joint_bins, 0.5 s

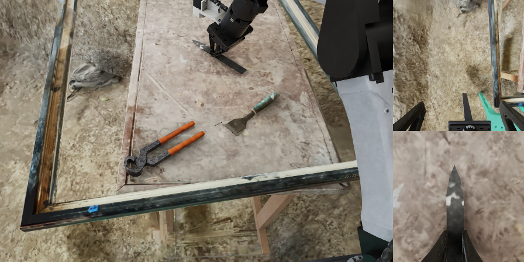R joints 11 142 122 -51 -10 -26, 539 -172 16, 27 23 -93, 64 -77 -1, 19. L joints 12 78 98 -85 6 10, 274 354 294, 44 0 -90, 1 -100 1, 93. Camera -16 -19 468, 56 -13 -82, -13 -99 6

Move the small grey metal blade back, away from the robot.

128 127 127 129 128 129 165 128 128 128 128 128 128 255
